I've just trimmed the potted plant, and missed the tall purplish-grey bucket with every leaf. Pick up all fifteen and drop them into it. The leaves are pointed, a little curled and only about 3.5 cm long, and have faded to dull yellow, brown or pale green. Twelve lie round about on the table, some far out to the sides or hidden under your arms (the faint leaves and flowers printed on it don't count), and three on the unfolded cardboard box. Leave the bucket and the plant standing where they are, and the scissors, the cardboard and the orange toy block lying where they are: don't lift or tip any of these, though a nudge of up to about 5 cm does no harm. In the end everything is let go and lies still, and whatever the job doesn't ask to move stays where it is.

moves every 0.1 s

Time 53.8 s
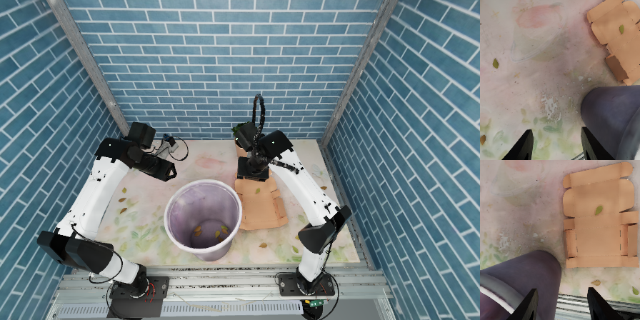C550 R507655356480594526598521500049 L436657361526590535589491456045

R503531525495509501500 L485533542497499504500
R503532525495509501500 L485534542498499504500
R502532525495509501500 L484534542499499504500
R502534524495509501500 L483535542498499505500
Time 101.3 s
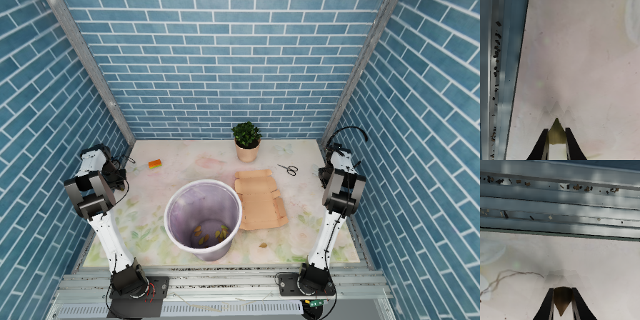C550 R609718386514599499511497401017 L359716381500600500593500536015

R500489503 L501492502
R500491502 L501495501
R499493502 L501497500
R499494501 L501497500
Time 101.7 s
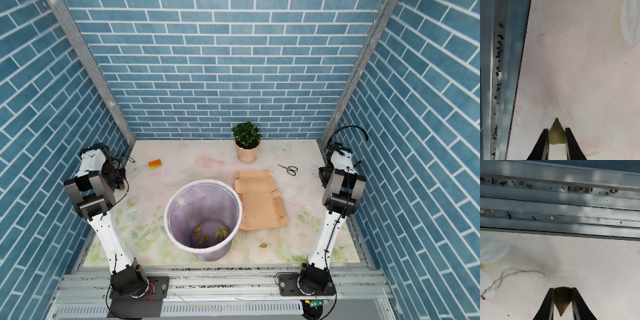C550 R609717386514599499511498401017 L359715381500600500593500536015

R499494501 L500497500
R500494501 L500497500
R500496501 L500497500
L500497500
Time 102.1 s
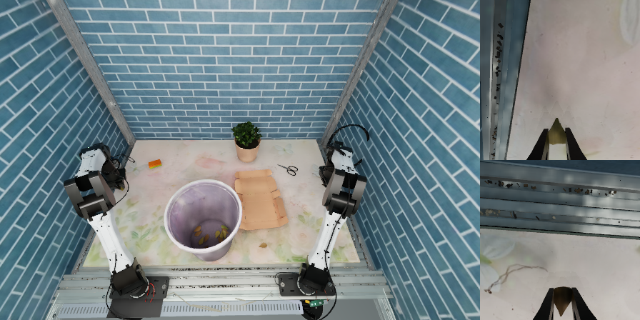C550 R609715387514599501511499401017 L359715381500600500593500536015

L500497500
R500502500 L500497500
R500502500 L500498500
R500502500
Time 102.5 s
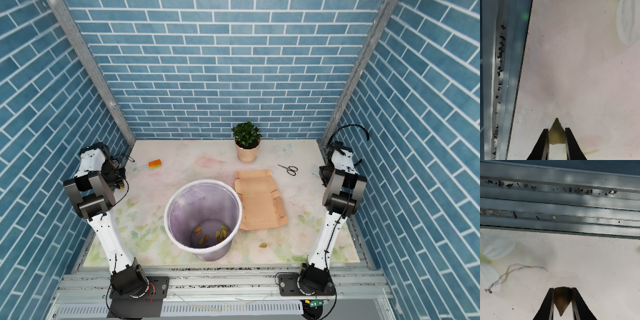C550 R609715387514599501511499401017 L359715382500600501593500536015

R500502500
L501502499
L501502499
hold
